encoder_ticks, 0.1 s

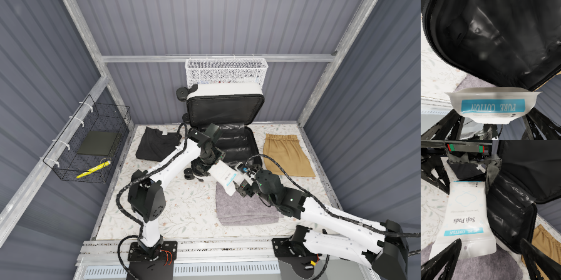R joints 51 59 39 -12 19 -12, 251 -80 191, 76 43 -49, 62 -71 33, 93. L joints -37 106 100 -68 10 -84, 308 38 171, 11 -30 -95, 70 -65 28, 84. Camera -120 72 882, 64 -2 -77, -3 -100 1
2632,2719,2491,1916,2259,1914,93,1631,3255,3181,1272,2166,1093,84

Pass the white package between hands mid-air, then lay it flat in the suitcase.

2663,2738,2536,1886,2278,1912,93,1634,3259,3233,1270,2154,1106,78
